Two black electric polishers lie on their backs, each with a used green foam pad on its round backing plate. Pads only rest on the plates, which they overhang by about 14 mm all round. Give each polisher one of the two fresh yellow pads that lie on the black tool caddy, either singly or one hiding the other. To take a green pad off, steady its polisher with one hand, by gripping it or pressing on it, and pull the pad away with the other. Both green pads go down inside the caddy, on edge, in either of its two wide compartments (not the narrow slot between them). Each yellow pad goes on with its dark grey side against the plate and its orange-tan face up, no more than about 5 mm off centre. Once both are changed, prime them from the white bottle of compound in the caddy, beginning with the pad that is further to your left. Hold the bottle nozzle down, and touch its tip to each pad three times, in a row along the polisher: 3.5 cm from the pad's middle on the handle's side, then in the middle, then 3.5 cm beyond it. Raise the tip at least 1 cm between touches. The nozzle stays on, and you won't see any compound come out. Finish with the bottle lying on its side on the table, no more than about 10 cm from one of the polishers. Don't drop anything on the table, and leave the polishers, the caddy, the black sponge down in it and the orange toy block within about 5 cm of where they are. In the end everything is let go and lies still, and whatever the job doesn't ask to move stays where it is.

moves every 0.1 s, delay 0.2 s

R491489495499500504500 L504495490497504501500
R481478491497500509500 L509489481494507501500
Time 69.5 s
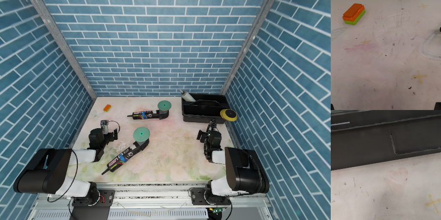C550 R576684355521547586597498478093 L409683357494545589599511501093

R480475491498500510500 L510487480494508501500
R478472491497500512495 L512487475493510502500
R477480487493501514495 L514496470488512503500
R472480483491501516500 L516497465486514503500
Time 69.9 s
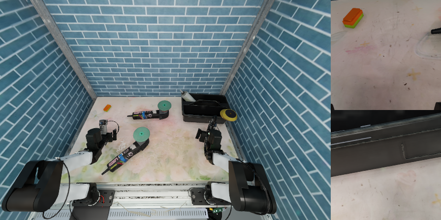C550 R572676353517546587598504479092 L410677353497546589599512497093

R477483485492501513500 L514498471488512502500
R476484484491502514500 L515497471488512502500
R474487482490502514500 L516494471488513502500
R469482481491501516500 L517486468488514503500
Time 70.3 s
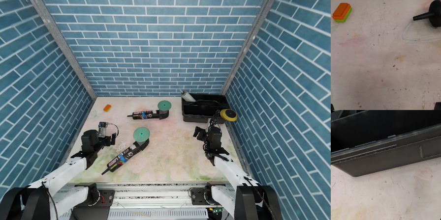C550 R564667350509551586597515480088 L413674345505554584598513486093

R477483485493502513500 L515487475491512502500
R476485484493503514493 L515489473490513502500
R471488482492503514493 L516493469488513502500
R464485480493502516500 L518488465487515502500
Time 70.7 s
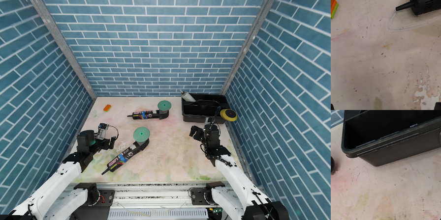C550 R555660346501557582594528480085 L417670337512562577595514474093

R474485485495503513500 L515487472491513501500
R475487486495504514500 L515489470490513501500
R472490485494504514500 L515493467488513502500
R464489483495503515500 L517489465488514502500
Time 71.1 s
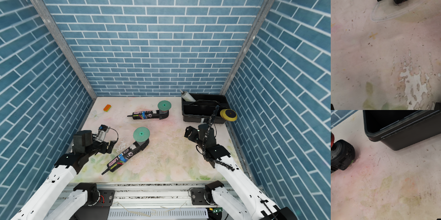C550 R545657341492561579590538480082 L420666330518568571592513463093

R472488487496504513500 L514489471491512501500
R473488488497505513493 L513495471491512501500
R471489488497506514493 L513500469489513501500
R463490485496504515500 L516501467489514502500
